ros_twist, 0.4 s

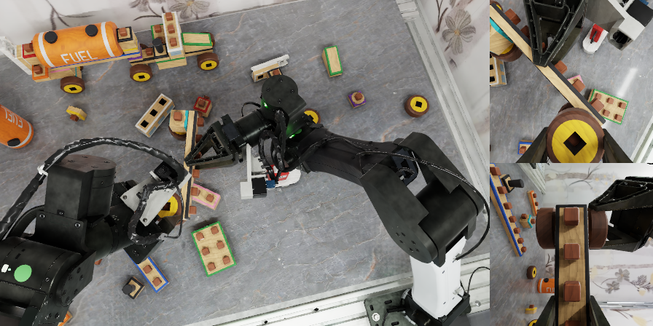R 342 57 170, -30 95 0, -1 0 100, 31. L 266 116 202, 26 -44 -86, -86 -51 0, 51. Camera 162 7 759, 26 -6 -96, -22 -98 0

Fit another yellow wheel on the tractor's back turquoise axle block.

right_twist: {linear: {x: 0.000, y: 0.001, z: -0.010}, angular: {x: -0.02, y: 0.03, z: 0.00}}
right_gripper: {position: 0.000}
left_twist: {linear: {x: 0.001, y: -0.004, z: 0.012}, angular: {x: -0.02, y: -0.03, z: 0.00}}
left_gripper: {position: 0.010}
